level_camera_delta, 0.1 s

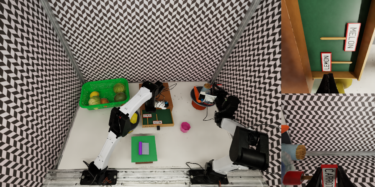R 447 636 562, -2 -1 100, -1 -100 -1, 25. L 49 773 479, 2 100 3, 2 3 -100, 0. Camera 892, -1 77 63, 100 2 0

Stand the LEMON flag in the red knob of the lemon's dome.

R500500500500500500475 L500503500500500500500
